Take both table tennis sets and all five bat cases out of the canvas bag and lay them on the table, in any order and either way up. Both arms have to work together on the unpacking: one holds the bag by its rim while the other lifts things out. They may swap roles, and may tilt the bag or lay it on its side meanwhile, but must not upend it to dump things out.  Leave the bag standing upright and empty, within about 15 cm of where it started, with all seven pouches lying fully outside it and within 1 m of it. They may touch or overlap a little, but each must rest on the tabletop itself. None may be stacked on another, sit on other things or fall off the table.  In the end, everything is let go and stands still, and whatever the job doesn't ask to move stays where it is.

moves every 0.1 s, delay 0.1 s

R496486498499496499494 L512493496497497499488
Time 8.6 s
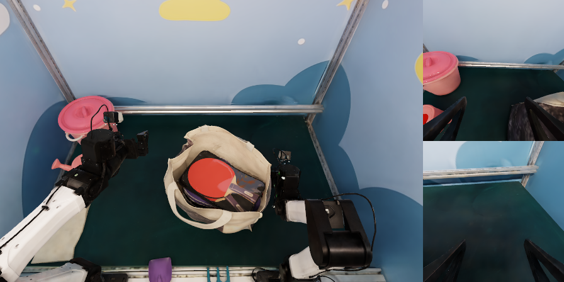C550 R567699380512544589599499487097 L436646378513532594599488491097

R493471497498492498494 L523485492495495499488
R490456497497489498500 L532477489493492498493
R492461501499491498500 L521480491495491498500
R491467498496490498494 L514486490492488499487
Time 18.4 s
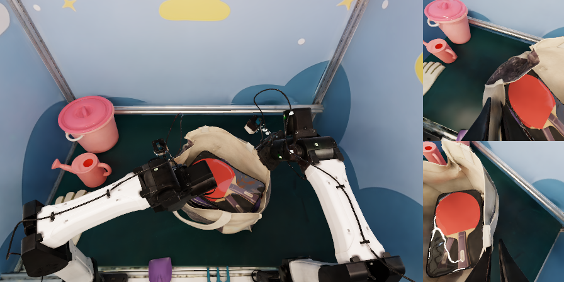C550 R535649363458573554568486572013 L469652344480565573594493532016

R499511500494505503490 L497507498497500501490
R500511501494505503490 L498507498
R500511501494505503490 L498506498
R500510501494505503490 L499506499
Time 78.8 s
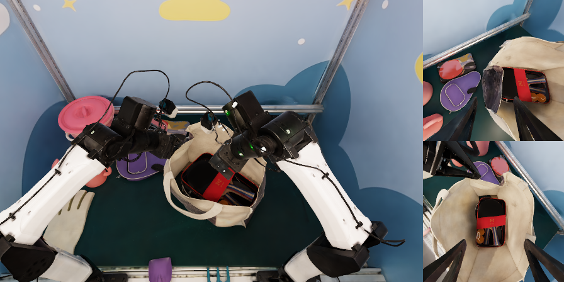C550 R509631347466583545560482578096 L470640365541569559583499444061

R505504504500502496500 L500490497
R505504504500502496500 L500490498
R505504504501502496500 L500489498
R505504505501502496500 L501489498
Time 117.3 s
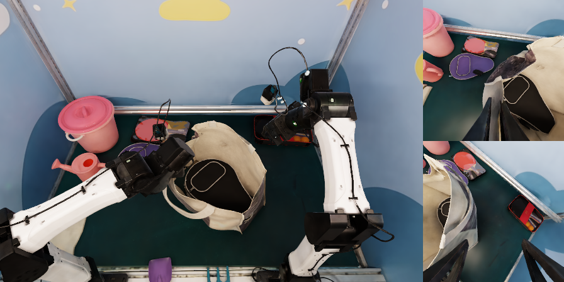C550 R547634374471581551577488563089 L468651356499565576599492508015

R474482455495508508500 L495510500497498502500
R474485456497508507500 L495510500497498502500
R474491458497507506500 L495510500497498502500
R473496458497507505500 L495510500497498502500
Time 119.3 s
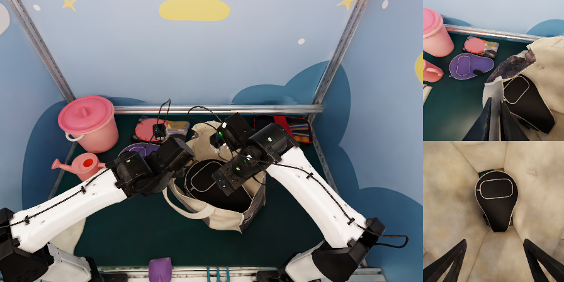C550 R516654341485596523575496566095 L468651356499565576599492508015

R510537495484497492500 L495510500497498502500
R512537495484498492500 L495510500497498502500
R513534495486499493500 L495510500497498502500
R511528494488500495500 L495510500497498502500
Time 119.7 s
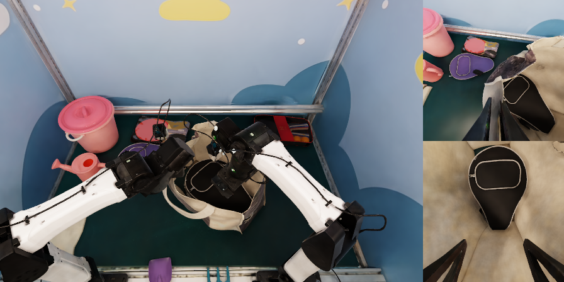C550 R518666341495599510572497569095 L468651356499565576599492508015

R510522494490501496500 L495510500497498502500
R509517496492501497500 L495511500497498502500
R508515497493502498500 L495510500497498502500
R508513497493502498500 L495510500497498502500
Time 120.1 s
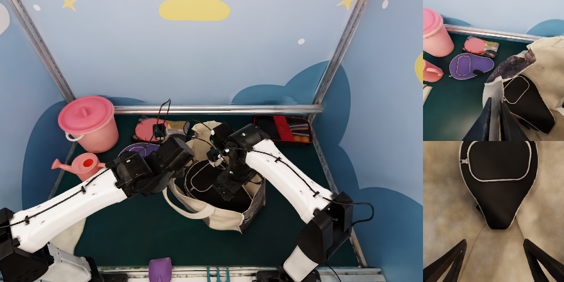C550 R519671341500600504572497570095 L468651356499565576599492508015

R508511496494502499500 L495510500497498502500
R507511496494502499500 L495510500497498502500
R508511495494502499500 L495510500497498502500
R507510496494502499500 L495510500497498502500
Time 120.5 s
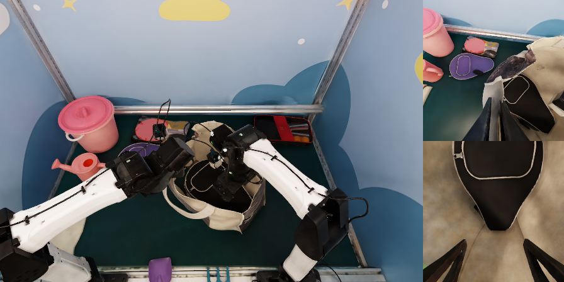C550 R520674342502600501572498570095 L468651356499565576599492508015

R507508496495502499500 L495510500497498502500
R506505495495502500500 L495510500497498502500
R506503495496502500500 L495510500497498502500
R506503495496502500500 L495510500497498502500
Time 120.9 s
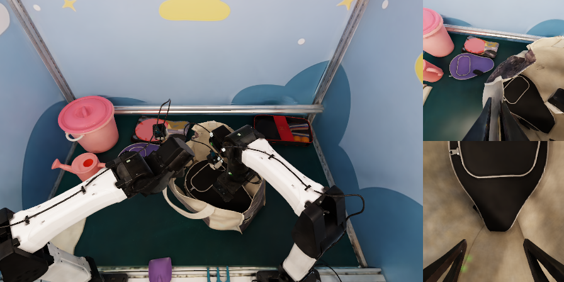C550 R520676342503600500571498570095 L468651356499565576599492508015

R506503495496502500500 L495510500497498502500
R507503495496502500500 L495510500497498502500
R506502495496502500500 L495510500497498502500
R507502494496502500500 L495510500497498502500
R506502495496503500500 L495510500497498502500
R507502494496503501500 L495510500497498502500
R506502494496503501500 L495510500497498502500
R506502494497502501500 L495510500497498502500
R506502494497502501500 L495510500497498502500
R506501494497502501500 L495510500497498502500
R506500494497502501500 L495510500497498502500
R506500495497502501500 L495511500497498502500
R506500494497502501500 L495510500497498502500
R506500494497502501500 L495510500497498502500
R506500494497503501500 L495511500497498502500
R506500494497503501500 L495510500497498502500
R506500494497502501500 L495510500497498502500
R506500494497502501500 L495510500497498502500
R506500494497503501500 L495510500497498502500
R506500494497503501500 L495510500497498502500
R506500494497503501500 L495510500497498502500
R506500495497503501500 L495510500497498502500
R506500494497503501500 L495510500497498502500
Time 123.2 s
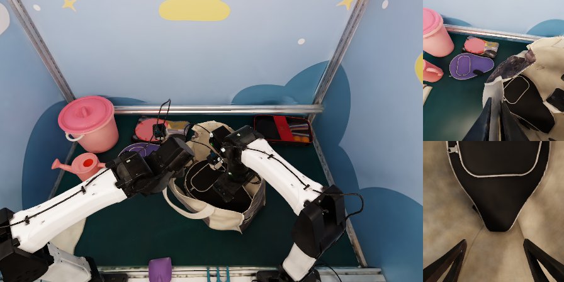C550 R520676342503600499572498570095 L468651356499565576599492508015

R505499495497502501500 L495510500497498502500
R504499494497502501500 L495510500497498502500
R504499494497502501500 L495510500497498502500
R504499494497502501500 L495510500497498502500
R504499495 L495510500497498502500
R504499495 L495510500497498502500
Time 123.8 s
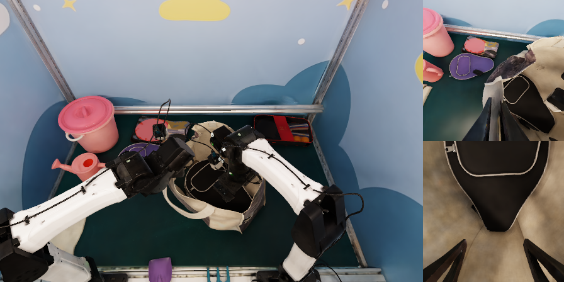C550 R521676342503600499572498569095 L468651356499565576599492508015

R503499494 L495510500497498502500
R503499494 L495510500497498502500
R502499494 L495510500497498502500
R502499494 L495510500497498502500
R503499494 L495510500497498502500
R502499494 L495510500497498502500
R502499494 L495510500497498502500
R502499494 L495510500497498502500
R502499494 L495510500497498502500
R502499494 L495510500497498502500
R502499495 L495510500497498502500
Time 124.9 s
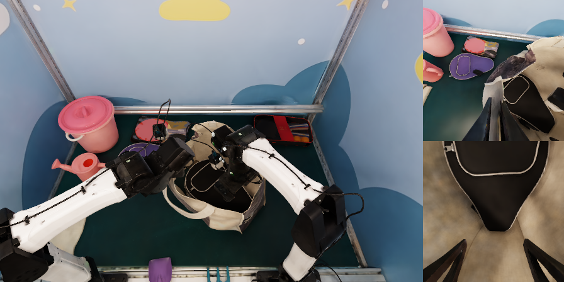C550 R521676342503600498572499569095 L468651356499565576599492508015

R502499496 L495510500497498502500
R502499497 L495510500497498502500
R501499498 L495510500497498502500
L495510500497498502500
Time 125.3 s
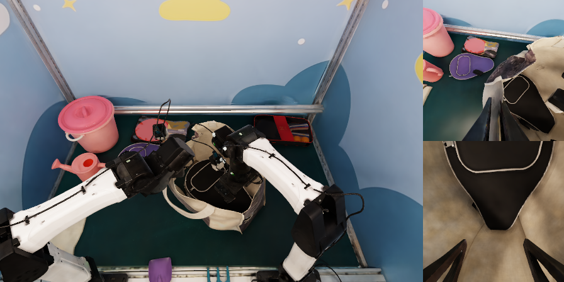C550 R522677341503600496573501568095 L468651356499565576599492508015

L495510500497498502500
L495510500497498502500
R501498500 L495510500497498502500
L495510500497498502500
L495510500497498502500
L495510500497498502500
L495510500497498502500
R507512497498498496500 L495510500497498502500
R514526494494497493500 L495510500497498502500
R518536494491496490500 L495510500497498502500
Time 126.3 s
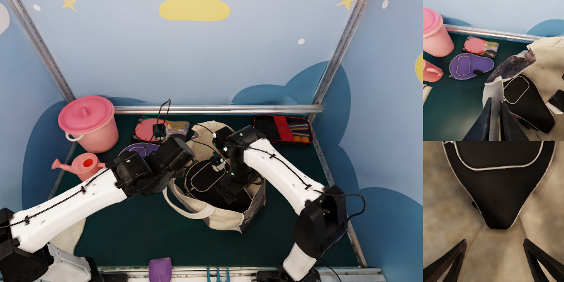C550 R523679338505600492573501569095 L468651356499565576599492508015

R518540497491495490500 L495510500497498502500
R517542500491494489500 L495510500497498502500
R517543501491494489500 L495510500497498502500
R516543503493495489500 L495511500497498502500
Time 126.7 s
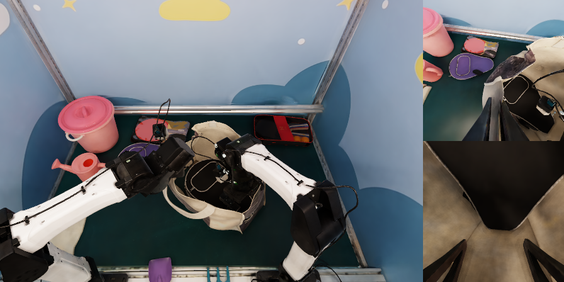C550 R528690335513597482571504571094 L468651356500565576599491508015

R512539506496496491500 L494511500497498503500
R509534508499497493500 L494511500497498503500
R507534507499498494500 L494511500497498504500
R505526507500498495500 L494511500497498504500
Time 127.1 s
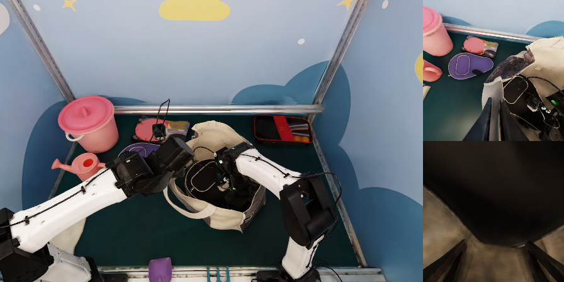C550 R530700335519596478570503572095 L468651356500565576599490508014

R503517506500498496500 L494511500497499504500
R497509511502498499500 L494511500497498504500
R492507515503498500500 L494511500497498504500
R488507518504498501500 L494511500497499504500
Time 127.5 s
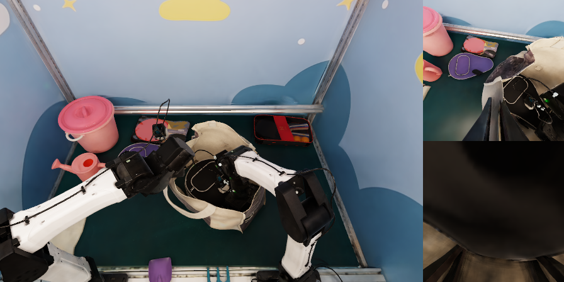C550 R530703336519596478569502572095 L468651356500565576599490508014

R484506521505498502500 L494511500497499504500
R486505517504498502465 L494511500497498504500
R489504514503499501465 L494511500497498504500
R492504510502499501471 L494511500497498504500
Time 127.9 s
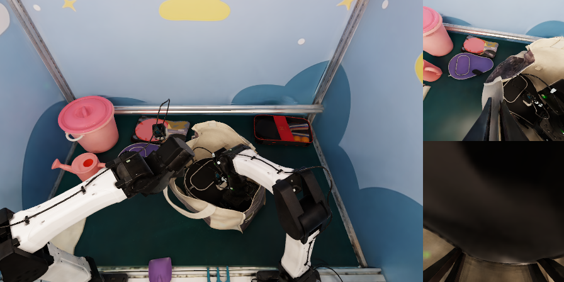C550 R528703339518597481569501572090 L468651356500565576599490508014

R493504509502499500471 L494511500497498504500
R494504509502499500471 L494511500497498504500
R490495504503500502490 L494511500497498504500
R486486499505502504490 L494511500497499504500
R483478494507504505490 L494511500497498504500
R482470490508505506490 L494511500497498504500
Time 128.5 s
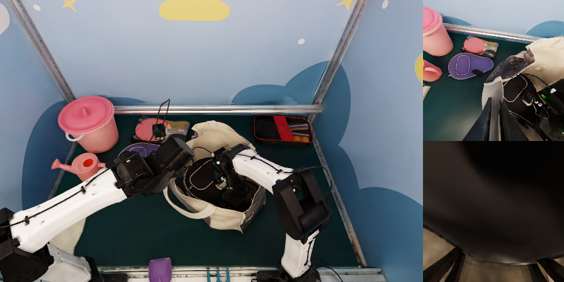C550 R527701339516597483570501571090 L468651356500565576599490509014

R486476491506504505490 L494511500497499504500
R492487494503503503490 L494511500497498504500
R495496498 L494511500497499504500
R495499499 L494511500497499504500
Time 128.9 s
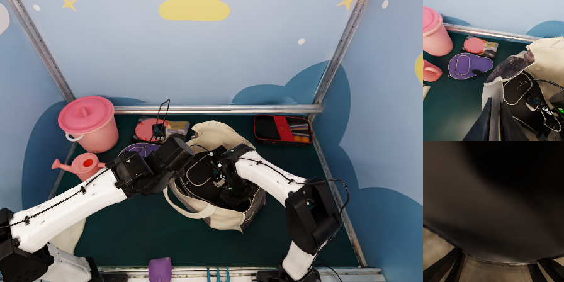C550 R524696337511599488573500569090 L468651356500565576599490509014

R495499500 L494511500497498504500
R496499500 L494511500497498504500
R496499500 L494511500497499504500
R496499500 L494511500497499504500
R496499500 L494511500497498504500
R496499500 L494511500497498504500
R496499500 L494511500497498504500
R496499500 L494511500497499504500
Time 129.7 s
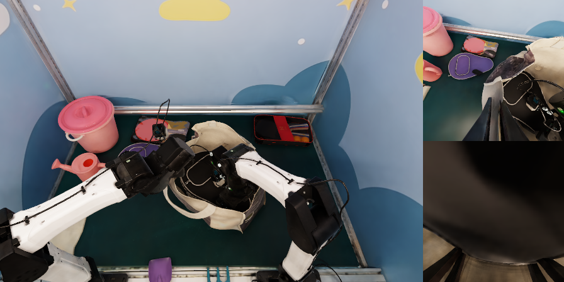C550 R524696336511599488573500568090 L468651356500565576599490509014

R497499501 L494511500497499504500
R498499502 L494511500497498504500
R499499502 L494511500497498504500
R499499502 L494511500497499504500
R499499502 L494511500497499504500
R499499502 L494511500497499504500
R499499502 L494511500497498504500
R499499502 L494511500497498504500
R499500502 L494511500497499504500
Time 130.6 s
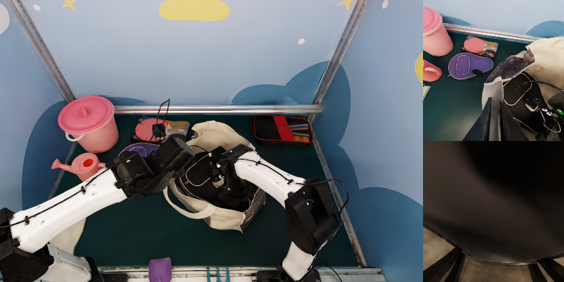C550 R523695336511599488573500569090 L468651356500565576599490509014

L494511500497499504500
L494511500497498504500
L494511500497498504500
R497490497507500502490 L494511500497499504500
R494480493514501505490 L494511500497499504500
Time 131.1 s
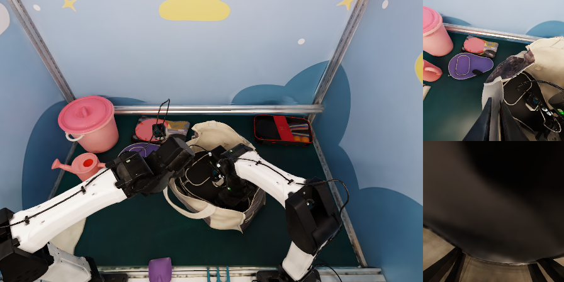C550 R523695336511599489573500568090 L468651356500565576599490509014

R492470490522502507490 L494511500497499504500
R492465489525503509490 L494511500497498504500
R495463495525505507490 L494511500497499504500
R497463499522508504490 L494511500497498503500
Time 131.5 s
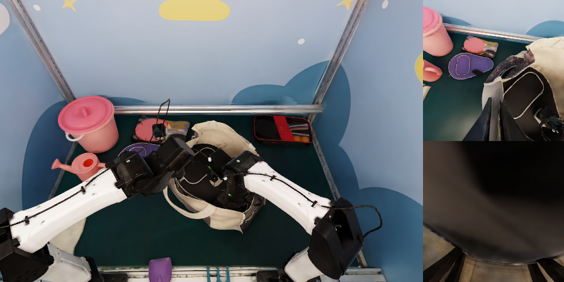C550 R520683333502599512573490567090 L468651356500565576599491508014

R499453499514511500490 L494511500497498503500
R499435504512514501490 L494511501497497502500
R498421507515515508490 L494511502498496501500
R497425511519517515490 L495511502498495500500
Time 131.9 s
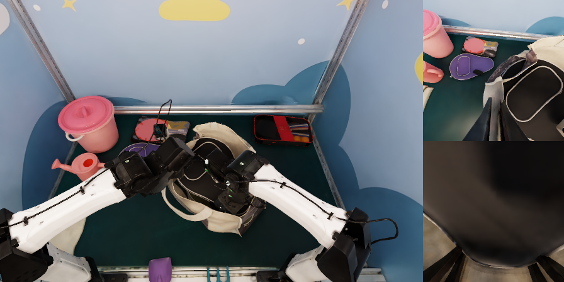C550 R523669331511597520575479563090 L468651356500566575600494506014

R495429511522517521490 L497511502498495499500
R492423514527518527490 L494512502498494501500
R486430518528516529490 L489512504498493503500
R481417522534512535490 L482516504497491506500
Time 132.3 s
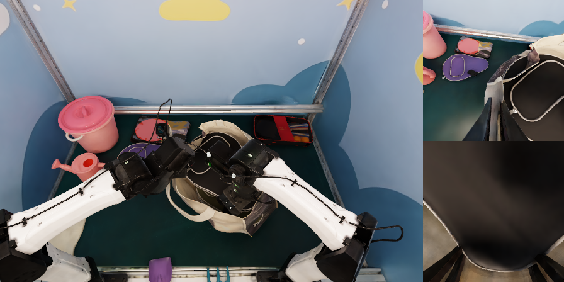C550 R526659329513597521579477556089 L472649356507564577599486503013

R484426522532509531490 L480518503496492508506
R490414520535506530490 L481518501495494509500
R493426518531505525490 L481519500494495510500
R501419525534505525490 L480519500494496511506
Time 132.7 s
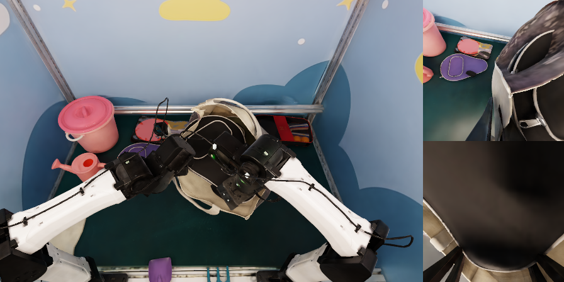C550 R521649330499595531583483553089 L472648357506562578598482507010

R506430524531507521490 L481520498494497512500
R512420529534507522490 L481523496493499513500
R511423527533508523490 L480526495492499515506
R510425525532508523490 L479529494491499516500
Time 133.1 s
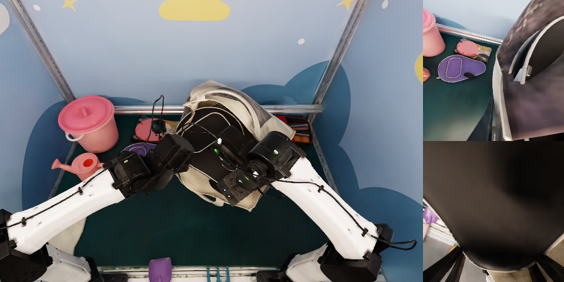C550 R522644332496593535581483556089 L473644359508558581597476508008

R508431521530509522490 L477536491488499518500
R514429531532510522490 L476539489486500520500
R514430531532510522490 L476540489486500520500
R512430529532510521490 L476540489486500521500
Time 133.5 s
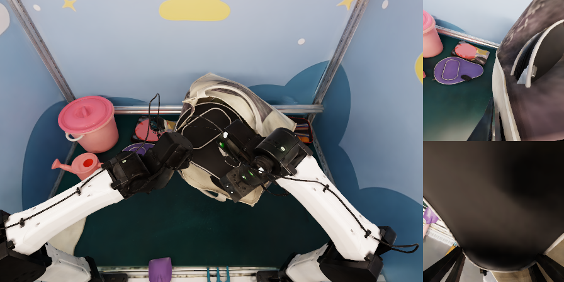C550 R523643333493594535580484557089 L474643360509556582596472509008

R510431528533511520490 L473540487485501523500
R509431527533512521490 L472540486485501523500
R509431527533512521490 L472540486485501523500
R509431526533512520490 L472540486485501523500
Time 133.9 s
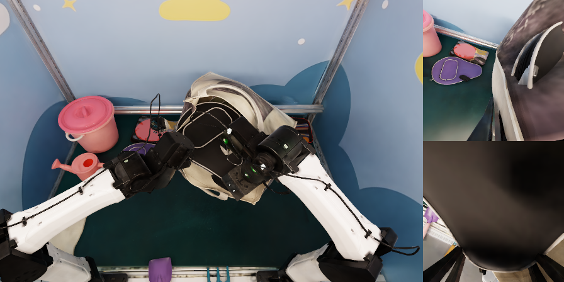C550 R523643334493594534580485558089 L474643360509556583595472509008

R509431527533512520490 L472540486485501523500
R509431527533512520490 L472540486485501523500
R509431527533512520490 L472540486485501523500
R509431527533512520490 L472540486485501523500
R509431527533512520490 L472540486485501523500
R509431526533512520490 L472540486485501523500
R509431526533512520490 L472541486485501523500
R500500500500500500490 L472541486485501523500
L472541486485501523500
R501498501 L472540486485501523500
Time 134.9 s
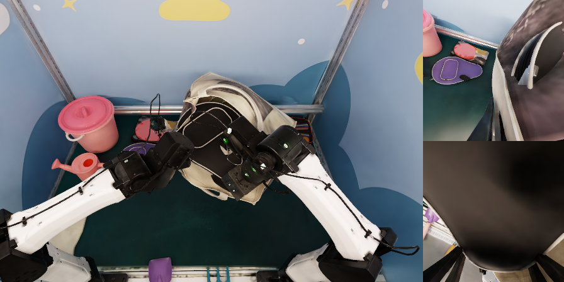C550 R522645334493595531580487559089 L473645360507558581596474511008

R506492502505502501490 L478532488488503521500
R510487502507502500490 L482525490491504519500
R510486503508502500490 L483524491491504518500
R510486503508502500490 L483524491491504518500
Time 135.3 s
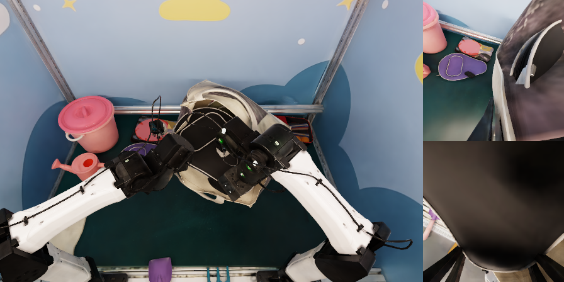C550 R521646333492596528579489560089 L471647359505561579596476512008

R510491503506502500490 L482524490490504520500
R510497503505503499490 L482524490490504521500
R509502503503503499490 L481524489489504523500
R509505504503503498490 L480522489489505523500
R509505506503502498490 L479516490491505523500
R509506508504502497490 L479511492492505523500
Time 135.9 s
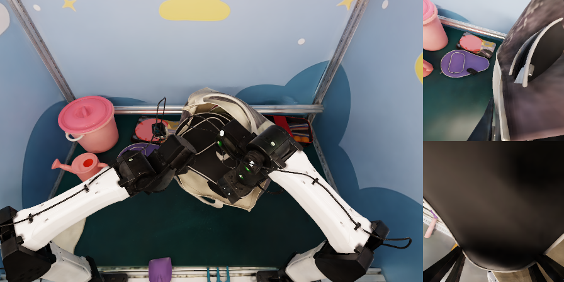C550 R520650331492597522580493559089 L471652357503567575598482513008

R508508510504502497490 L479507493494505523500
R508509512504502497490 L480503495495505521500
R503512512502502499490 L487497496497504515500
R504511513503503498490 L488490499500503513500
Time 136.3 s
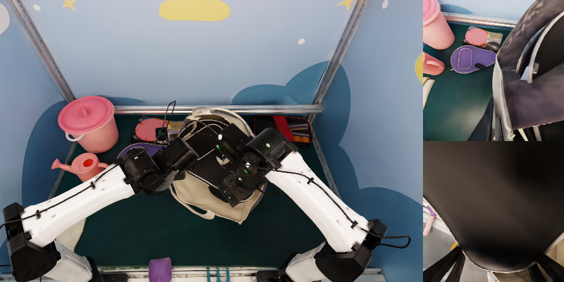C550 R521653331495598519580493560089 L467657355494573568599497511008

R504512512502503498490 L488488499501504513500
R504513512501503498490 L489487499502504512500
R505512511501503497490 L490485500502504511500
R505512512501503497490 L493483501503504509500
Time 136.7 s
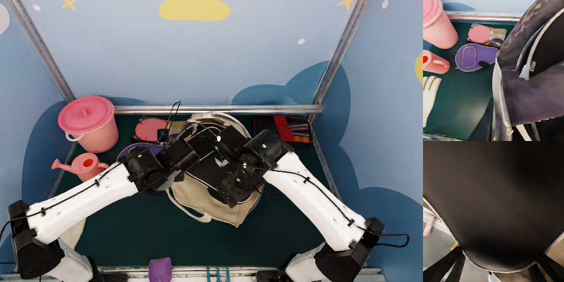C550 R520656331494598517580494560089 L466658354490575565599504511008

R506513512501503496490 L494482502504504507500
R506515511500503496490 L494482502505504506500
R506515511500503496490 L495481503505504506500
R506512511500503496490 L496481503506504505500
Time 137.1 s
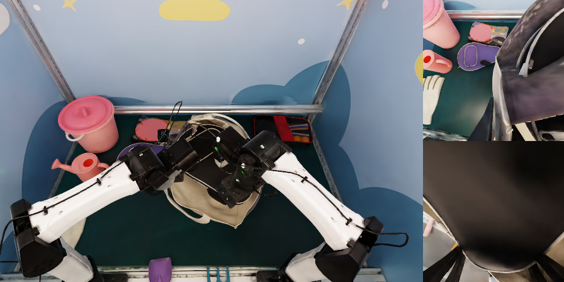C550 R520658331494599516580495559089 L465659354488576564599506511008

R507510510501502496490 L496481503506504505500
R507510509500502495490 L496481503506504505500
R507510509500502495490 L496481503506504505500
R507510509500502495490 L496481503506504505500
R507510509500502495490 L496481503506504505500
R507510509500502495490 L496481503506504505500
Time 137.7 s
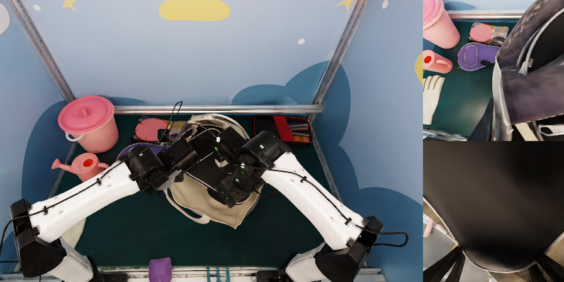C550 R520658331494599516581495559089 L465658354488575564599507510008

R507509509501502496490 L496483502505503504500
R507507509501502496490 L496486501504503503500
R507506508501501496490 L496486501504503503500
R507505506501501496490 L496487501503502503500
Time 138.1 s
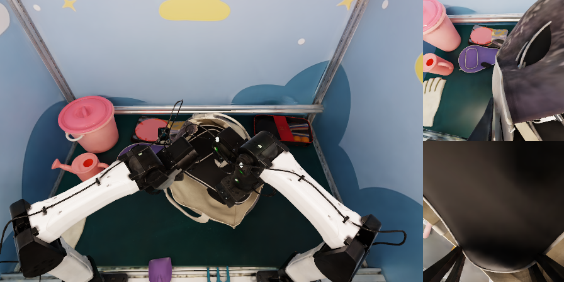C550 R520659332495599515581495559089 L465657355488575566599507510008

R506505506501501496490 L495487500503502503500
R505504505501500495490 L496487497499501503500
R504503503502498493490 L497487493495500503500
R503501501502497492490 L497488490492498502500
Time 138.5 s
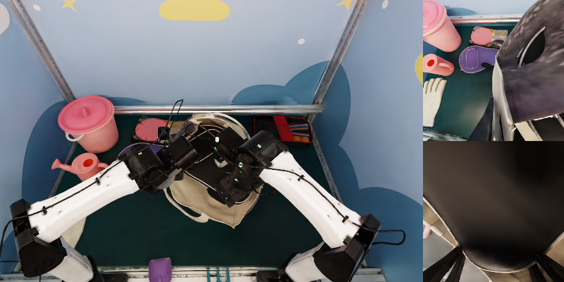C550 R520660333496599516581494559089 L465655355486575565599510510008

R501500501503497493490 L498494490493499501500
R501499500502497495490 L498499491494499499500
R500498500502498497490 L500501492496500498500
R500497500 L502501494496500498500
